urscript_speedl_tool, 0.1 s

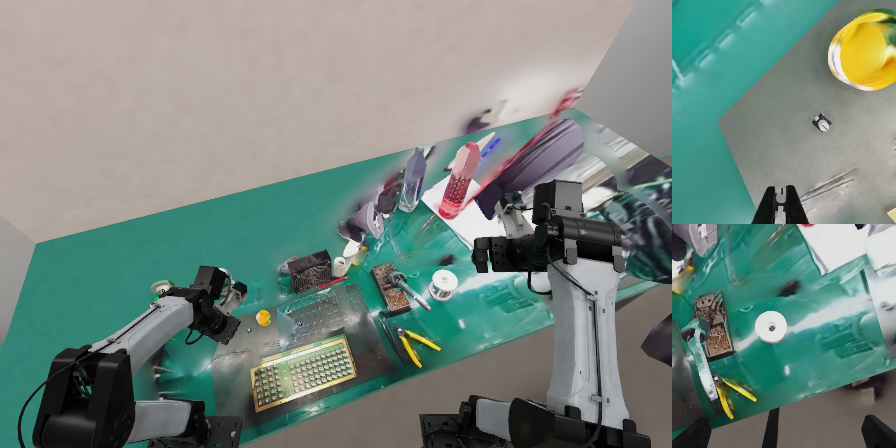R 324 559 376, 0 87 48, 100 0 1, 95. L -307 830 329, 5 99 12, 90 1 -43, 9. Camera 876, -2 76 65, 100 2 0

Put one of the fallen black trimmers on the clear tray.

speedl(in_tool([0.000, 0.000, 0.000, 0.00, 0.00, 0.00]), a=5) # right
rq_move(0) # right
speedl(in_tool([-0.007, -0.005, -0.001, -0.03, -0.05, -0.01]), a=5) # left
rq_move(244) # left
